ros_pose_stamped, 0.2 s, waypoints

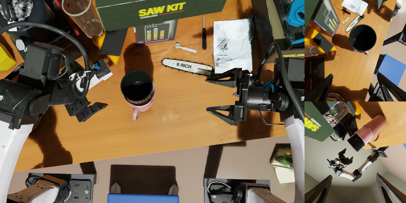R 277 -151 286, 13 93 -33, -64 -18 -75, 91. L 282 152 284, 27 -47 -84, -86 -51 1, 91. Camera 109 -3 954, 22 1 -98, 3 -100 0
right_pose: {position: {x: 0.2767, y: -0.1512, z: 0.2862}, orientation: {x: -0.752, y: 0.315, z: 0.148, w: 0.559}}
right_gripper: {position: 0.0912}
left_pose: {position: {x: 0.2819, y: 0.1522, z: 0.2838}, orientation: {x: 0.833, y: -0.476, z: 0.242, w: 0.142}}
left_gripper: {position: 0.0913}

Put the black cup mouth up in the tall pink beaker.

right_pose: {position: {x: 0.2765, y: -0.1511, z: 0.2862}, orientation: {x: -0.753, y: 0.318, z: 0.148, w: 0.557}}
right_gripper: {position: 0.0918}
left_pose: {position: {x: 0.2809, y: 0.1534, z: 0.2855}, orientation: {x: 0.836, y: -0.474, z: 0.241, w: 0.137}}
left_gripper: {position: 0.0918}
